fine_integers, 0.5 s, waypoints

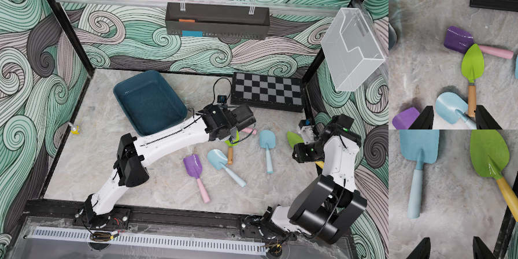R 242 -420 133, 24 4 -97, 16 -99 0, 47. L 303 -114 188, 52 -8 -85, -3 -100 7, 46. Camera -110 -36 893, 50 2 -87, 6 -100 1
24232,-42047,13280,-30851,-2493,-3738,4671,30262,-11437,18843,29491,-96,8345,4592

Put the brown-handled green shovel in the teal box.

24236,-42050,13283,-30851,-2484,-3728,4611,29367,-15757,15172,29633,-626,8488,4582
